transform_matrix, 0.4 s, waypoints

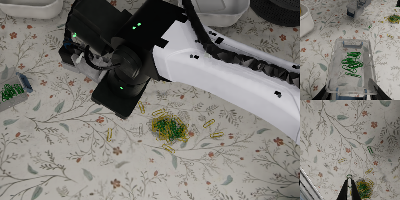R 229 35 103, -1 23 -97, 88 -46 -11, 6. L 239 273 75, 42 -70 -58, -85 -53 2, 56. Camera 3 3 704, 36 -5 -93, -1 -100 5
right matrix: 0.475 0.880 -0.006 0.229 0.857 -0.461 0.229 0.035 0.199 -0.114 -0.973 0.103; gripper: 0.006
left matrix: 0.322 -0.849 0.418 0.239 -0.487 -0.528 -0.696 0.273 0.812 0.021 -0.584 0.075; gripper: 0.056

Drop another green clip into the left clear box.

right matrix: 0.676 0.736 -0.024 0.248 0.591 -0.523 0.614 0.146 0.439 -0.430 -0.789 0.171; gripper: 0.000
left matrix: 0.274 -0.892 0.360 0.243 -0.519 -0.452 -0.725 0.252 0.810 0.012 -0.587 0.076; gripper: 0.014
